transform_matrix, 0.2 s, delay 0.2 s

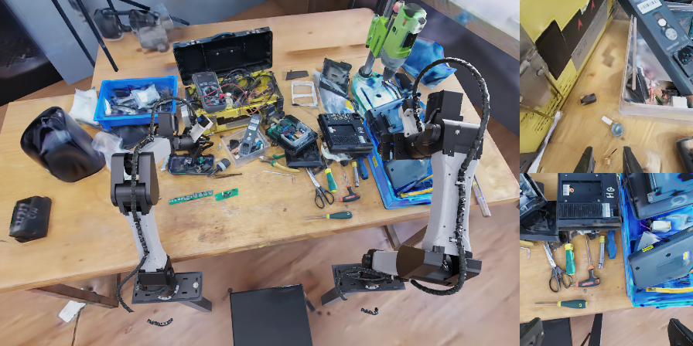R 274 -358 311, 47 1 -88, -1 -100 -1, 93. L 501 193 59, 43 -66 -62, -83 -55 1, 24. Camera -146 19 989, 48 -1 -88, -5 -100 -1
right matrix: 0.884 -0.009 0.467 0.274 -0.013 -1.000 0.005 -0.358 0.467 -0.011 -0.884 0.311; gripper: 0.093
left matrix: 0.349 -0.833 0.429 0.501 -0.513 -0.553 -0.656 0.193 0.784 0.009 -0.620 0.059; gripper: 0.024

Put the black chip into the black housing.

right matrix: 0.884 -0.009 0.467 0.274 -0.013 -1.000 0.006 -0.357 0.467 -0.011 -0.884 0.311
left matrix: 0.300 -0.798 0.522 0.527 -0.455 -0.601 -0.658 0.185 0.838 -0.040 -0.544 0.064; gripper: 0.023
